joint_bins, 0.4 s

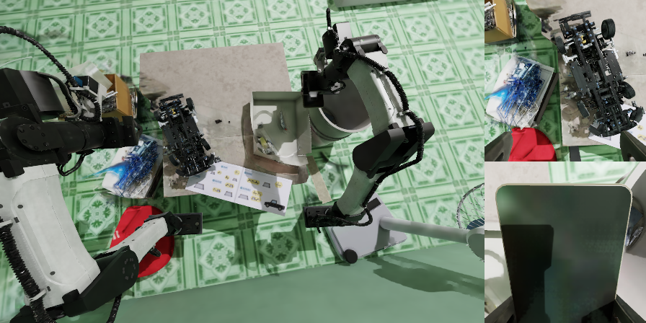R joints 9 126 123 -75 1 10, 467 -242 375, 20 2 -98, -2 -100 -2, 76. L joints 13 77 97 -83 6 11, 276 353 530, 45 -1 -89, 1 -100 1, 94. Camera 89 51 962, 20 -2 -98, -5 -100 1

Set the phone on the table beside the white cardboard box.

155 131 136 122 131 147 95 128 128 128 128 128 128 255
